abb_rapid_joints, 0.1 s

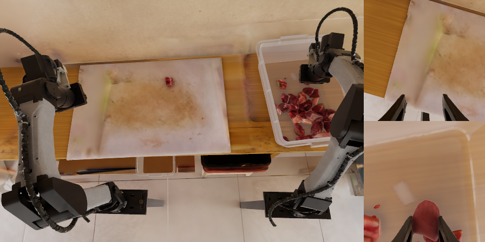R joints -11 125 93 -41 -1 -7, 474 -405 35, 29 -5 -95, -8 -100 3, 33. L joints 19 82 78 -62 0 0, 313 418 209, 38 13 -91, 33 -95 1, 49. Camera -6 22 872, 34 7 -94, 2 -100 -7
T_ROB_R: MoveAbsJ [-11.3,124.7,93.3,-41.1,-0.5,-7.2], vmax, fine, tool0;
T_ROB_R: g_MoveTo 32.8;
T_ROB_L: MoveAbsJ [19.2,82.1,78.1,-62.0,0.3,0.0], vmax, fine, tool0;
T_ROB_L: g_MoveTo 48.8;

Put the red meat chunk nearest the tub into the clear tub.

T_ROB_R: MoveAbsJ [-11.4,125.1,92.5,-39.0,-2.9,-8.4], vmax, fine, tool0;
T_ROB_R: g_MoveTo 30.4;
T_ROB_L: g_MoveTo 49.6;
